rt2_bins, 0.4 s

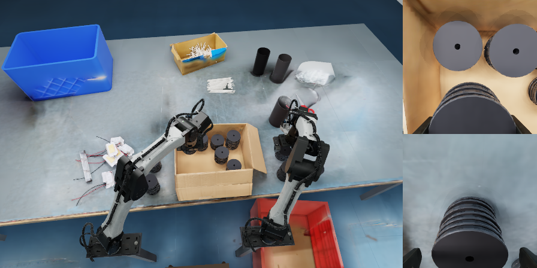R 369 -471 66, -1 0 -100, 0 -100 0, 94. L 377 -9 141, 33 3 -94, 2 -100 -2, 67. Camera -125 -37 996, 55 -3 -84, -6 -100 0

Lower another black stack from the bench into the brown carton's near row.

0 126 128 128 128 131 128 28 128 128 128 128 128 128 185
